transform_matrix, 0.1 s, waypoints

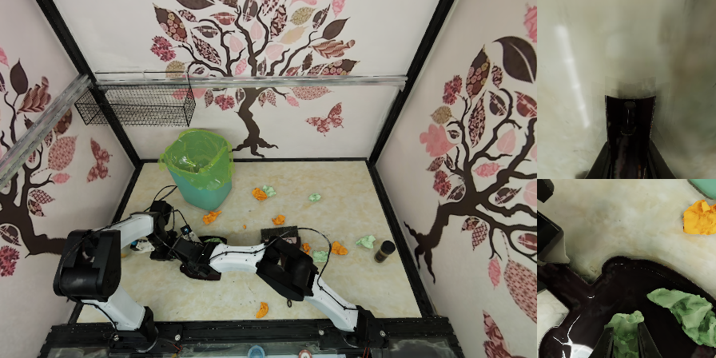R 259 194 34, 52 33 -79, 55 -83 1, 22. L 264 299 15, 1 0 -100, 100 -6 1, 29. Camera -127 -53 901, 65 -1 -76, -2 -100 0
right matrix: 0.656 0.550 0.517 0.259 0.439 -0.835 0.331 0.194 0.614 0.010 -0.789 0.034; gripper: 0.022
left matrix: 0.061 0.998 0.011 0.264 0.998 -0.061 0.002 0.299 0.002 0.010 -1.000 0.015; gripper: 0.029

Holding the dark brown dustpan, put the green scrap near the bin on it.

right matrix: 0.651 0.522 0.552 0.272 0.400 -0.853 0.335 0.202 0.645 0.003 -0.764 0.023; gripper: 0.015
left matrix: 0.072 0.997 0.015 0.264 0.997 -0.072 -0.005 0.299 -0.003 0.016 -1.000 0.014; gripper: 0.000
